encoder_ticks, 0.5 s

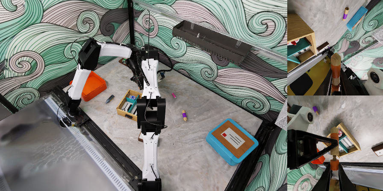R joints 44 128 134 -84 -14 69, 309 51 199, -1 32 -95, -40 -87 -29, 19. L joints -14 125 100 -71 66 -35, 350 51 162, -27 -87 -40, 53 -49 70, 20. Camera -96 -360 821, 46 44 -77, 69 -72 0
2552,3499,3570,1095,1885,2836,19,1889,3469,3185,1241,2803,1653,20

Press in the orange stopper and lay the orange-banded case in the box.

2552,3499,3570,1093,1887,2836,7,1894,3445,3171,1221,2798,1678,8
